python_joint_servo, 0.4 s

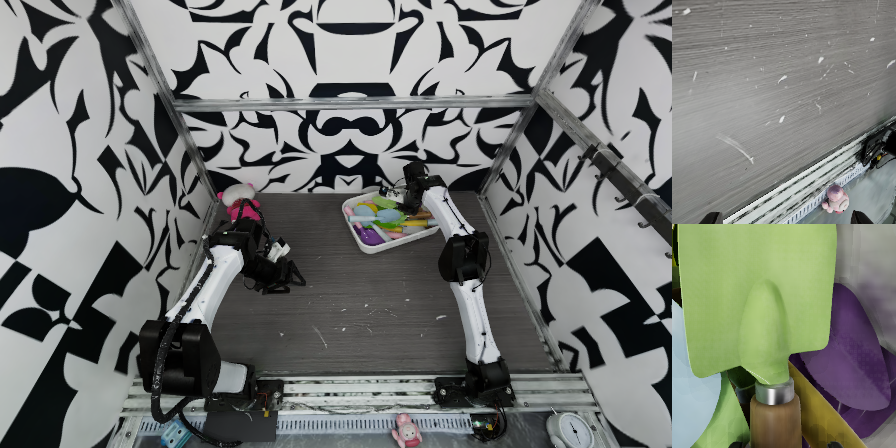R joints 11 150 149 -60 6 -61, 606 -209 88, 48 -2 -88, 82 -35 46, 39. L joints -5 81 67 -72 40 -6, 236 177 173, -1 -64 -77, 0 -77 64, 60. Camera -120 64 884, 63 -1 -78, -1 -100 0
right.servo_j([0.196, 2.624, 2.596, -1.045, 0.111, -1.056])
right.gripper.move(0.039)
left.servo_j([-0.094, 1.416, 1.171, -1.256, 0.692, -0.101])
left.gripper.move(0.060)

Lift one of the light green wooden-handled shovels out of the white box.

right.servo_j([0.183, 2.646, 2.590, -1.032, 0.126, -1.067])
